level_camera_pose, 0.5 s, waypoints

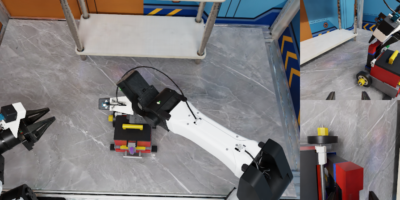R -33 735 342, -28 84 46, 3 -47 88, 39. L -268 685 279, 78 11 61, 61 1 -79, 31. Camera 890, 2 90 43, 100 -2 0
R492684335472584546503453588039 L433671320578511561561501421031

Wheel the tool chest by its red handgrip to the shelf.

R492684335471585545504454589040 L433671320578511562562502422032
